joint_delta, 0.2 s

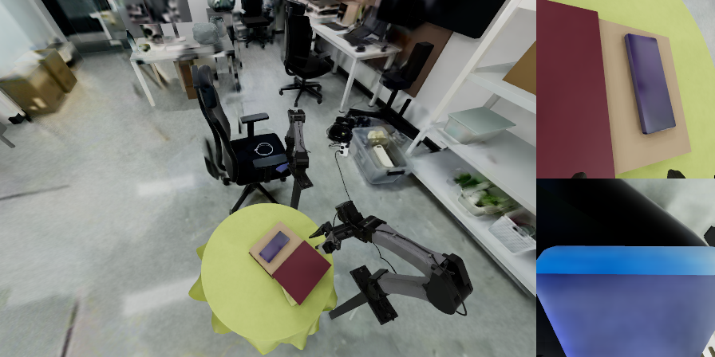R joints -106 152 71 -18 -10 49, -53 -655 -225, 22 10 -97, -40 92 0, 92. L joints -79 67 45 -37 -44 -95, 175 115 156, 76 -20 -61, 23 -80 55, 47. Camera 476 373 985, -22 -60 -77, -94 35 0

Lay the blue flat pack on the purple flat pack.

R500500500500500500460 L500500500500500500501
